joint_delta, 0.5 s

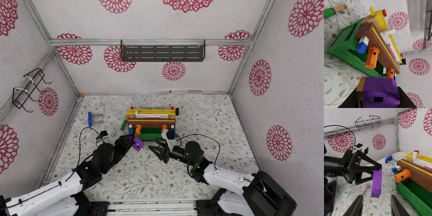R joints 42 70 21 47 -23 12, 225 -13 220, 42 91 -3, 88 -42 -21, 42. L joints -44 55 24 10 -16 -75, 268 104 187, 84 -43 -34, 11 -48 87, 53. Camera -117 -51 881, 64 0 -77, -1 -100 -1

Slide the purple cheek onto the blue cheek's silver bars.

R500500500500500500501 L487504504574474466460
